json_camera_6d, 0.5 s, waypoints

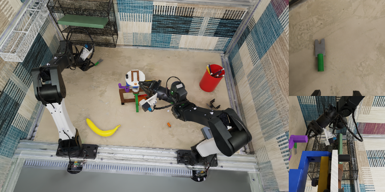R -15 -56 844, -90 -39 20, 2 -49 -87, 7. L -328 -203 1085, 44 -10 89, 75 59 -30, 33. Camera 946, 2 -49 -87
{"right": {"position": [-0.015, -0.056, 0.844], "rotation": [-0.437, 0.781, -0.445, 0.020, -0.487, -0.873], "gripper": 0.007}, "left": {"position": [-0.328, -0.203, 1.085], "rotation": [0.497, -0.800, -0.336, 0.749, 0.591, -0.299], "gripper": 0.033}}

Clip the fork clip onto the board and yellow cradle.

{"right": {"position": [-0.015, -0.055, 0.844], "rotation": [-0.437, 0.782, -0.445, 0.021, -0.486, -0.874], "gripper": 0.000}, "left": {"position": [-0.350, -0.204, 1.115], "rotation": [0.459, -0.857, -0.234, 0.816, 0.510, -0.271], "gripper": 0.034}}
